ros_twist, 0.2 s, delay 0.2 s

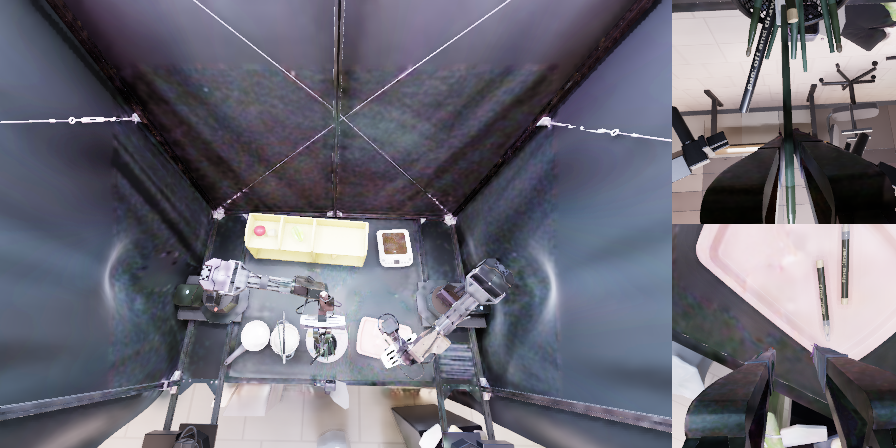R -191 -224 129, 7 13 -99, 51 -86 -8, 22. L -187 34 209, -71 0 -70, 1 -100 -1, 4. Camera -216 3 1248, 44 -1 -90, 2 -100 2

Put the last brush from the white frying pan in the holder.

right_twist: {linear: {x: -0.016, y: -0.105, z: -0.071}, angular: {x: 0.18, y: -0.38, z: 0.12}}
right_gripper: {position: 0.023}
left_twist: {linear: {x: 0.030, y: -0.003, z: -0.106}, angular: {x: 0.00, y: 0.00, z: -0.01}}
left_gripper: {position: 0.000}
